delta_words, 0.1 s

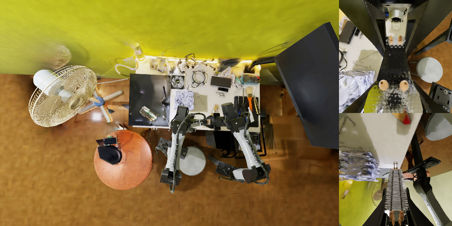R 226 1042 36, -66 75 0, 5 4 -100, 33. L 163 1054 33, 61 79 7, 7 3 -100, 68. Camera 1834, 1 100 9, 100 -1 0

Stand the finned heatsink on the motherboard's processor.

R left 4 up 13 away 1 tipaway 1 ccw 1 tipleft 3 close 33 L left 5 down 4 near 6 tipnear 2 cw 1 tipleft 1 open 2
